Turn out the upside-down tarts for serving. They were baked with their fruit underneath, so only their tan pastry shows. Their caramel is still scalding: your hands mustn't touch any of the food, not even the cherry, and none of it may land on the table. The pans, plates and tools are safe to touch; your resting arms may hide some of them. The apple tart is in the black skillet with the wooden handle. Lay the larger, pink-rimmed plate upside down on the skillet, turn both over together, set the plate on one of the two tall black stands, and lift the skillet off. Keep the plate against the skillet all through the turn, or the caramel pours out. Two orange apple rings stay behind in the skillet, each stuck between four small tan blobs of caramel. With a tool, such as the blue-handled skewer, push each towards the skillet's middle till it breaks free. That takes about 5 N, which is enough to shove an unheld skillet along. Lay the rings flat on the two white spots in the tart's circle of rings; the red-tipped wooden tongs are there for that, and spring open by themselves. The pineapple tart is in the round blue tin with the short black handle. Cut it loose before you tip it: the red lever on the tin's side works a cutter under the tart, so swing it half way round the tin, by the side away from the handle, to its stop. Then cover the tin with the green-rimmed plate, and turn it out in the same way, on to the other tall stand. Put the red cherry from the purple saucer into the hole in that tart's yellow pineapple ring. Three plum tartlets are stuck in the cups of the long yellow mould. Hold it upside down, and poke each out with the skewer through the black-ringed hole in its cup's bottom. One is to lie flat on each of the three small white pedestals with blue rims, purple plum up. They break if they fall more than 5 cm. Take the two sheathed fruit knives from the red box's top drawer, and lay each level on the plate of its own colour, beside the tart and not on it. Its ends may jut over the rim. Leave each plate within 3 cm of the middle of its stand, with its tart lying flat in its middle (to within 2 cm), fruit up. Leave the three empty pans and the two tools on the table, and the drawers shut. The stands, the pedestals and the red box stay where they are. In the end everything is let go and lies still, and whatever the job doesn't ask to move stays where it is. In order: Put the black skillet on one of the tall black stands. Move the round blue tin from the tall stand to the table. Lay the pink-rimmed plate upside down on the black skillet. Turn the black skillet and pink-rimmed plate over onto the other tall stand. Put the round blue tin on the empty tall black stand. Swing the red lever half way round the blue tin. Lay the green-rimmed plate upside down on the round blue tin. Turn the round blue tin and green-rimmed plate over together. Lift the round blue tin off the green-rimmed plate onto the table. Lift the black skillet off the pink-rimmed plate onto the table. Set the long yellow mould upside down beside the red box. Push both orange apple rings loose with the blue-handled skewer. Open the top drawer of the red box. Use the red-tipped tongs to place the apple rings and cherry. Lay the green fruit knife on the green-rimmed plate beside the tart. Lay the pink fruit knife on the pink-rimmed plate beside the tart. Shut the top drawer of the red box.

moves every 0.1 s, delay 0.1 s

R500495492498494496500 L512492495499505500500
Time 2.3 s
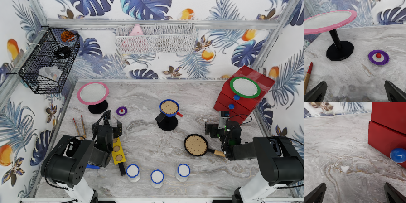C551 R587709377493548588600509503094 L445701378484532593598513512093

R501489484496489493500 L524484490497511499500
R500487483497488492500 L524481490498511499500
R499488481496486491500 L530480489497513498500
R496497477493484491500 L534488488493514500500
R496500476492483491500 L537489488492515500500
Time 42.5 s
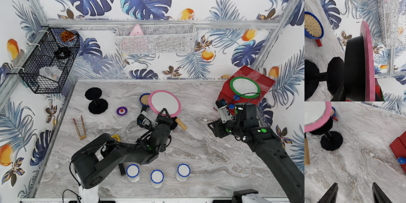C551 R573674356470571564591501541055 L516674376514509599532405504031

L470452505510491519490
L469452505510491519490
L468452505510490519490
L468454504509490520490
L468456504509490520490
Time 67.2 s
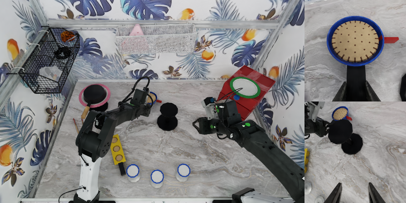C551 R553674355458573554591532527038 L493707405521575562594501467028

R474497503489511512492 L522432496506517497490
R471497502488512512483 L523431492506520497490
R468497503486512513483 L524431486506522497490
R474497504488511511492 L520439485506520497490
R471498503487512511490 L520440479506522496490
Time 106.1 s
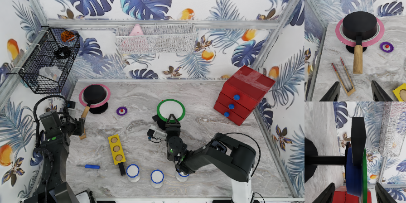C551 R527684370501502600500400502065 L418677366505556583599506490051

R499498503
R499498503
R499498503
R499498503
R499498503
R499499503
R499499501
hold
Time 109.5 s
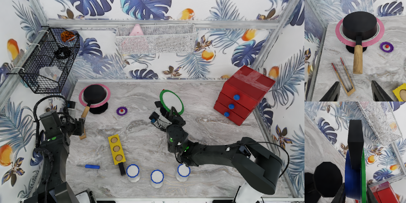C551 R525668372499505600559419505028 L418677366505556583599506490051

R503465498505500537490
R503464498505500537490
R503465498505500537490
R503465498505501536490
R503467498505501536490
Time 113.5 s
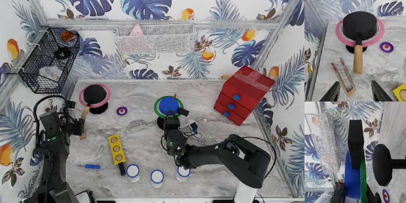C551 R523676372499501600501600499028 L418677366505556583599506490051

R503498498502501503490
R503495497502501503490
R503493498503501503490
R503493498503501502490
R504494498502501502490
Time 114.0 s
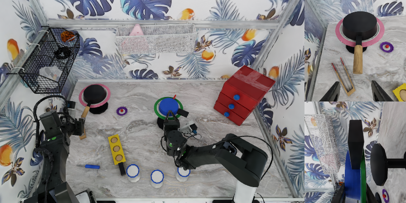C551 R522677372499501600499600499028 L418677366505556583599506490051

R503495497
R503495497
R503495497
R504495498
R504495498
R503494498
R502493498
R502493498
R503493498
R503493499
R503493499
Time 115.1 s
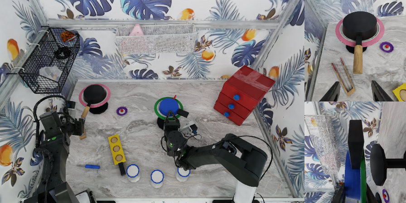C551 R523677372499501600499600499028 L418677366505556583599506490051

R503493499
R503493499
R503493499
R502493499
R502494498
R502494498
R503494499
R503494499
R503494499
R503501498
R503508497501502500490
R503508497
R502511498
R502509498
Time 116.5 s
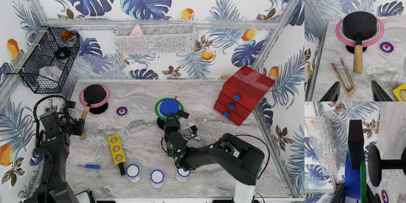C551 R523680371501501600499600500028 L418677366505556583599506490051

R501508498
R501506498
R501505499
R501504499
R501505499
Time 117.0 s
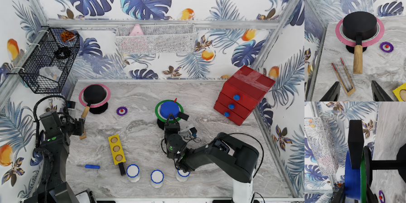C551 R524683371501500600499600500028 L418677366505556583599506490051

R501506499
R501506500
R501504500
R501502499
hold
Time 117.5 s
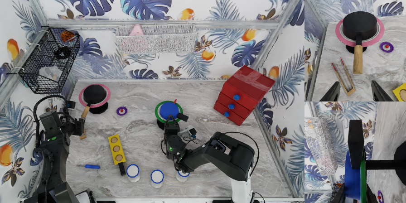C551 R524685371501500600498600500028 L418677366505556583599506490051

hold
hold
hold
R501501499499501499540
R501500500499501499540
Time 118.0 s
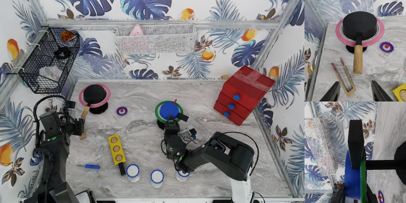C551 R524685371501499600497600501035 L418677366505556583599506490051

R500501500499500499540
R500502500499500498511
R500503500498500498505
R499504500498500497500
R499505500498500497500
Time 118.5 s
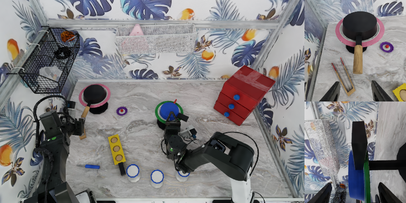C551 R524684371502498600495600502075 L418677366505556583599506490051

R500505500498500497500
R499507492497500496500
R499510484497500496500
R499511470497500495500
R500509461497500496500
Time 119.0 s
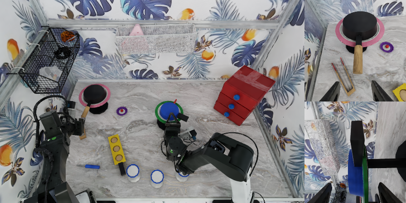C551 R523686367501499600496600502075 L418677366505556583599506490051

R498500462499496490500
R496489467500493486500
R496483479502490481500
R495484487502488477500
R494489492501486474500
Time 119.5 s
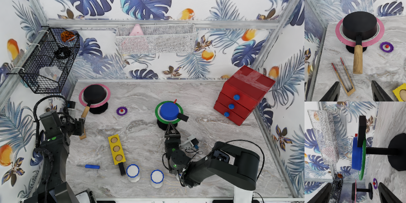C551 R522683356494498600506600503075 L418677366505556583599506490051

R492492494501483472500
R491495495500482470500
R492499496500482469500
R492503496500481468500
R492506495499481467500
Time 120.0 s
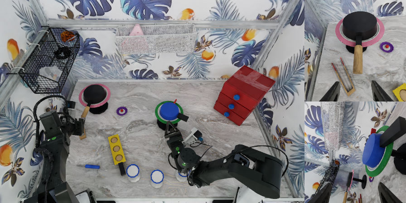C551 R522676354476496597529595511075 L418677366505556583599506490051

R494508495499481467500
R495509495499481467500
R497512496499480467494
R498515496498480467494
R499517495498480467495
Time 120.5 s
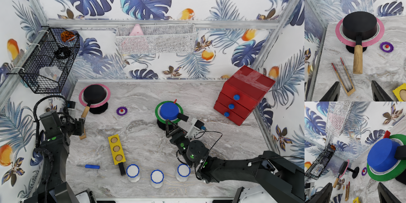C551 R524671355457503590554581523070 L418677366505556583599506490051

R499517494498480467500
R500515495498479468500
R501511497498479469500
R503508498498479471500
R504509496498479471500
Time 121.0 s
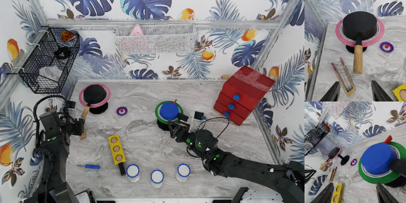C551 R527672356445517582571561535069 L418677366505556583599506490051

R506512495498479471494
R508512495498479472494
R510512496498479472495
R512510496498478473500
R513510495498478473500
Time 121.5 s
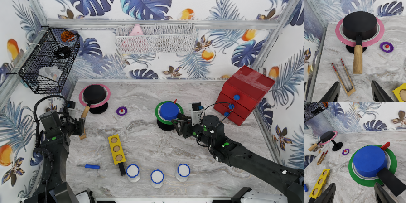C551 R532672360438534571578537550062 L418677366505556583599506490051

R515512495497478473500
R516517495496478473500
R518520496495479473500
R519521495494480474500
R518518494494481477500
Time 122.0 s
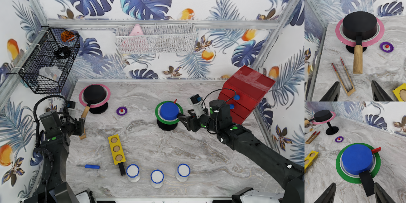C551 R540671366438550561574511566062 L418677366505556583599506490051

R515516491494483481500
R512515490494486485500
R510514489494488488500
R509511490494490491500
R508509491494492492500
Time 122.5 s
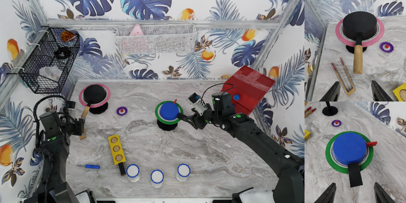C551 R547674368443564552564495577062 L418677366505556583599506490051

R507507492495492493500
R507506493495493494500
R507506493494494495500
R504505491494495497500
R501505490494496498500
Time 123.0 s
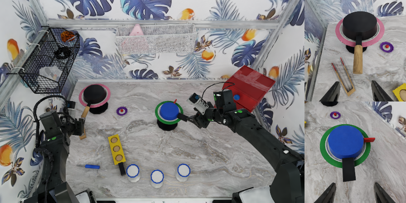C551 R550675370445567549560490580062 L418677366505556583599506490051

R499504488493497500500
R499503489493497500500
R499503490493498501500
R499502491494498501500
R499503490494498501500
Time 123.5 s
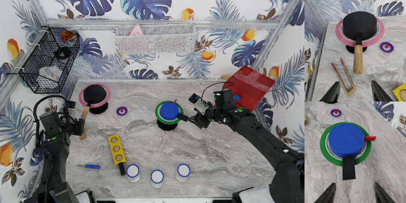C551 R550675369445568548558490581062 L418677366505556583599506490051

R499503490494498501500
R499503490494498501500
R499503490494498501500
R499503490494498501500
R499502492495499501500
R500501494496499501500
R500500496
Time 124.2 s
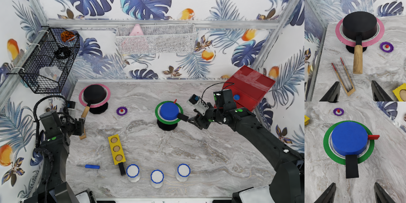C551 R550676368444570545557493582062 L418677366505556583599506490051

R500500498
hold
hold
hold
R496508502497499499500
R492515505495497498500
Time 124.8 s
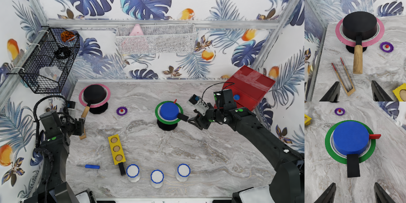C551 R550676367444570544557494582062 L418677366505556583599506490051

R493515505495497498500
R492515503495497499500
R491511501497497499500
R489510502497496499500
R489509502497497499500
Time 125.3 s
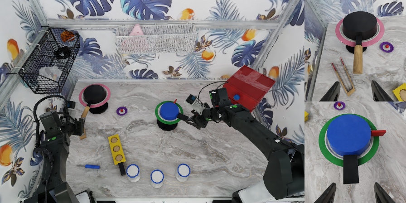C551 R548682370444574538555498584062 L418677366505556583599506490051

R491508501498497500500
R492507500498497500500
R493505499
R492506500498498500500
R491506500498498499500
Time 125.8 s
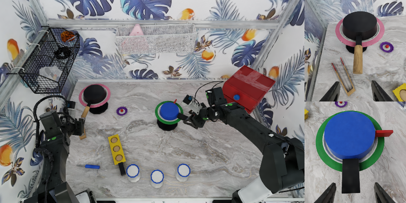C551 R546685371444575535553500585062 L418677366505556583599506490051

R492505500
R494503499
R497502498
R498502498
R498502498
R498502498
R498502498
R498502498
R498502498
R499502498
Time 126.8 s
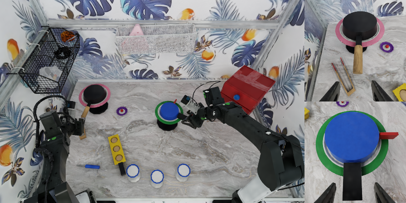C551 R544685372443575533552501586062 L418677366505556583599506490051

hold
hold
hold
R501501500499500500460
R501501500499500500460
R501501500500500500460
